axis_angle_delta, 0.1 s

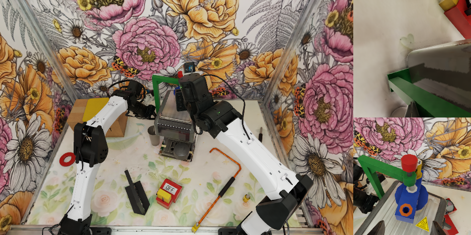R 389 -80 404, 89 16 -42, 17 -98 0, 49. L 513 67 112, 18 -59 -79, -41 -77 48, 0. Camera -124 -52 883, 64 1 -77, 1 -100 -1

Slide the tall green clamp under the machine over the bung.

right position: 0.0 0.0 0.0; rotation: -0.24 0.83 0.51 0.1
left position: 0.4 0.0 -1.0; rotation: 0.80 0.46 0.38 0.7
